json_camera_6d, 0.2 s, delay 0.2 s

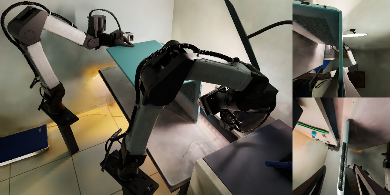R 225 3 718, -23 -4 97, -87 45 -19, 69. L -65 -222 856, 90 31 -31, 5 -77 -63, 6. Camera 632, 0 -76 -65
{"right": {"position": [0.225, 0.003, 0.718], "rotation": [0.435, 0.890, 0.136, -0.871, 0.455, -0.186], "gripper": 0.069}, "left": {"position": [-0.065, -0.222, 0.856], "rotation": [0.440, -0.551, 0.710, 0.051, -0.773, -0.632], "gripper": 0.006}}

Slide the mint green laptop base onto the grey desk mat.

{"right": {"position": [0.215, 0.007, 0.715], "rotation": [0.402, 0.908, 0.119, -0.879, 0.419, -0.228], "gripper": 0.070}, "left": {"position": [-0.065, -0.219, 0.857], "rotation": [0.439, -0.532, 0.723, 0.068, -0.783, -0.618], "gripper": 0.000}}
